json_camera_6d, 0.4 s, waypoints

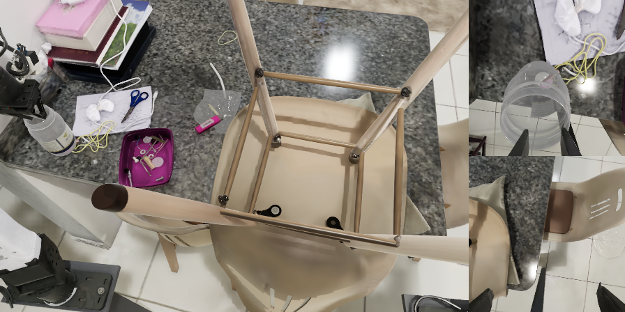R 491 -74 481, 8 4 100, 100 6 -8, 92. L -451 -93 748, 8 40 92, 100 2 -9, 27. Camera 707, -5 -53 -84
{"right": {"position": [0.491, -0.074, 0.481], "rotation": [0.059, -0.997, 0.040, 0.995, 0.055, -0.081], "gripper": 0.092}, "left": {"position": [-0.451, -0.093, 0.748], "rotation": [0.051, -0.918, 0.392, 0.996, 0.017, -0.091], "gripper": 0.027}}

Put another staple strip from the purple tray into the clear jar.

{"right": {"position": [0.491, -0.074, 0.481], "rotation": [0.059, -0.998, 0.039, 0.995, 0.055, -0.081], "gripper": 0.092}, "left": {"position": [-0.321, -0.082, 0.729], "rotation": [-0.343, -0.838, 0.424, 0.939, -0.320, 0.129], "gripper": 0.019}}
